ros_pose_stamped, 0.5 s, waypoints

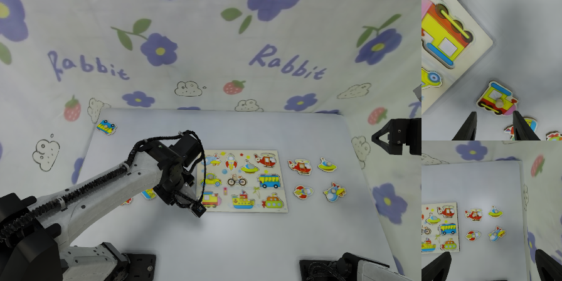R 277 -356 303, 47 -1 -88, -2 -100 0, 94. L 208 155 56, -4 -2 -100, -75 66 2, 41. Camera 56 50 678, 48 1 -88, 3 -100 0
right_pose: {position: {x: 0.2774, y: -0.3558, z: 0.3031}, orientation: {x: 0.970, y: -0.011, z: 0.244, w: 0.000}}
right_gripper: {position: 0.0936}
left_pose: {position: {x: 0.2076, y: 0.1553, z: 0.0559}, orientation: {x: 0.410, y: -0.912, z: 0.000, w: 0.020}}
left_gripper: {position: 0.0407}

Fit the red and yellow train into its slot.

right_pose: {position: {x: 0.2779, y: -0.3554, z: 0.3028}, orientation: {x: 0.970, y: -0.009, z: 0.242, w: 0.002}}
left_pose: {position: {x: 0.2030, y: 0.1732, z: 0.0479}, orientation: {x: 0.387, y: -0.922, z: -0.007, w: 0.006}}
left_gripper: {position: 0.0405}
